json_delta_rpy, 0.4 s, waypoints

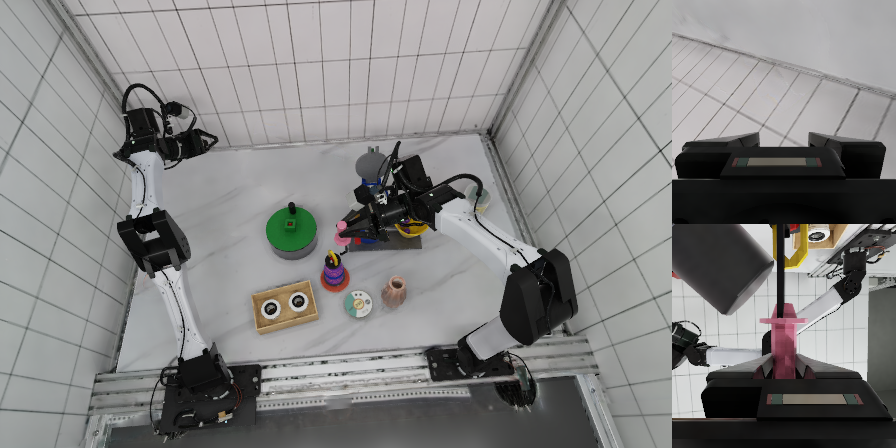R 261 -17 249, -15 95 -29, -99 -16 2, 21. L 624 340 175, 63 -57 -53, 28 80 -53, 47. Camera -121 13 933, 50 -2 -86, -7 -100 -2

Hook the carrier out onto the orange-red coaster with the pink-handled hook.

{"right": {"position": {"x": -6.1, "y": -49.1, "z": 33.2}, "rotation": {"roll": 1.9, "pitch": -3.5, "yaw": -14.8}, "grip": 0.08}, "left": {"position": {"x": 0.0, "y": 0.2, "z": 0.1}, "rotation": {"roll": 0.1, "pitch": 0.0, "yaw": 0.1}, "grip": 0.49}}
